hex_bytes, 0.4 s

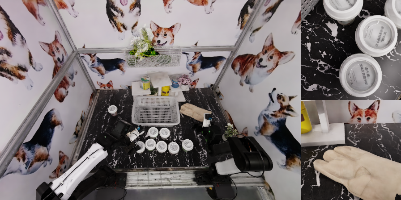R 345 775 463, -6 24 97, 100 4 5, 90. L -101 733 285, 40 87 30, 59 1 -81, 90. Camera 882, -1 77 64, 100 1 0

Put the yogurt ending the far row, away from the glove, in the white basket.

8008008008008008000008448128157EC81D834000
